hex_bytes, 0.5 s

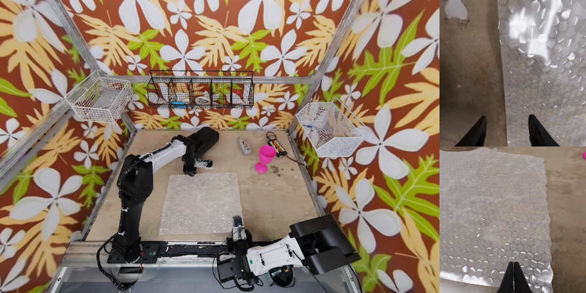R 68 756 144, -15 58 80, 98 1 18, 0. L -153 747 421, -1 100 0, 4 0 -100, 47. Camera 796, 0 78 63, 100 0 0

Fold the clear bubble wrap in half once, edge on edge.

7FB8037FC806805803FEA7FD8068017FC7FA8067E9
